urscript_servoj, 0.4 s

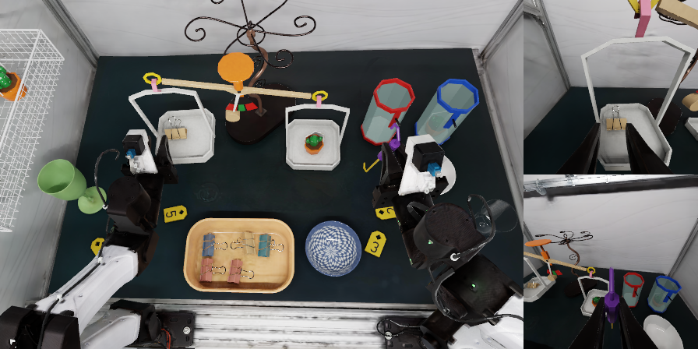R joints 40 45 39 1 32 3, 287 -178 320, 99 15 -9, 15 -99 0, 14. L joints -8 71 21 43 -9 -1, 375 282 194, 99 2 -11, 2 -100 0, 31. Camera 9 0 876, 39 7 -92, 2 -100 -7
servoj([0.7018, 0.7893, 0.6777, 0.0148, 0.5558, 0.0559]) # right
rq_move(214) # right
servoj([-0.1380, 1.2326, 0.3598, 0.7576, -0.1527, -0.0114]) # left
rq_move(167) # left

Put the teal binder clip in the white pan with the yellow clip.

rq_move(255) # right
servoj([-0.1664, 1.0754, 0.2917, 0.6031, -0.1921, -0.0294]) # left
rq_move(165) # left
